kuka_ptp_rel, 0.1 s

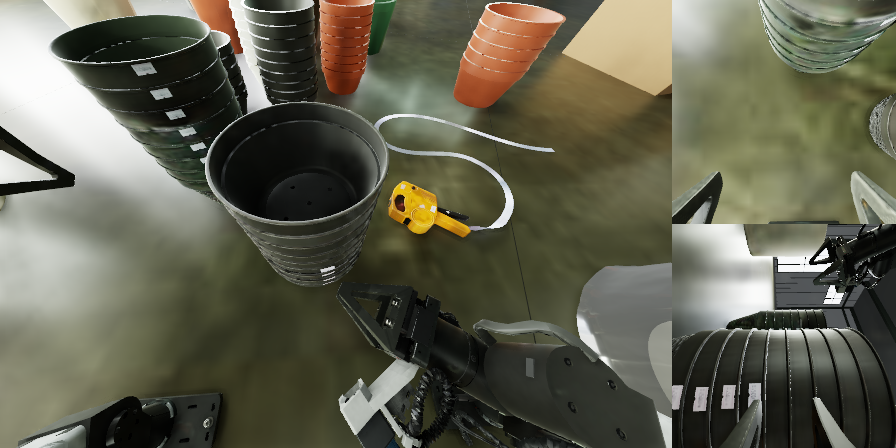R joints 59 44 7 39 0 -90, 156 -29 204, 51 86 3, -2 -2 100, 36. L joints 12 76 97 -83 6 12, 275 330 300, 48 -1 -88, -3 -100 0, 94. Camera 112 -5 456, 51 -5 -86, -5 -100 3

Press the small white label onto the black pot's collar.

R: PTP_REL {A1 -0.17, A2 -0.35, A3 -0.06, A4 -0.22, A5 -0.31, A6 0.13}
R: GRIP(37.6)
